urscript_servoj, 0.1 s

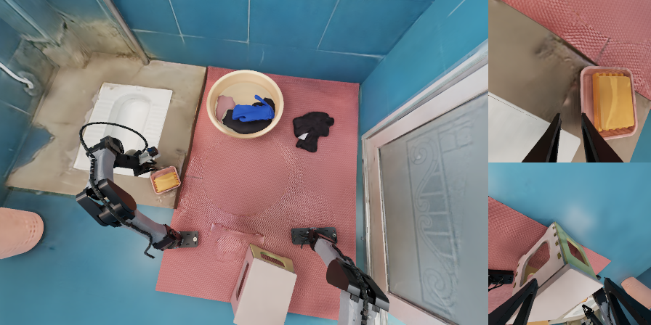R joints 154 104 111 -88 15 -54, -303 -115 243, -3 30 -95, -44 86 28, 92. L joints 30 117 89 -74 27 99, 331 412 86, 6 -49 -87, -92 -37 14, 30. Camera 87 -14 975, 27 1 -96, -3 -100 -2
servoj([2.6813, 1.8139, 1.9401, -1.5309, 0.2534, -0.9357]) # right
rq_move(3) # right
servoj([0.5155, 2.0414, 1.5532, -1.2944, 0.4704, 1.7242]) # left
rq_move(172) # left

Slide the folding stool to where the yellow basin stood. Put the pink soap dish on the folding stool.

servoj([2.6857, 1.8044, 1.9460, -1.5696, 0.2528, -0.9491]) # right
servoj([0.5222, 2.0442, 1.5594, -1.3483, 0.4827, 1.7351]) # left
rq_move(175) # left
